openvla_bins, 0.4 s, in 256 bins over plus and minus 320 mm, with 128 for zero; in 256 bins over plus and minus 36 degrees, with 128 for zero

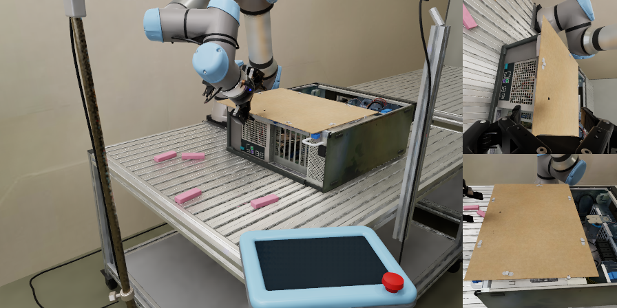R 72 -142 1153, 40 19 90, 37 -93 3, 88. Camera 525, 0 -92 -39

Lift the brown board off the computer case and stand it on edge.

125 140 131 185 217 78 255
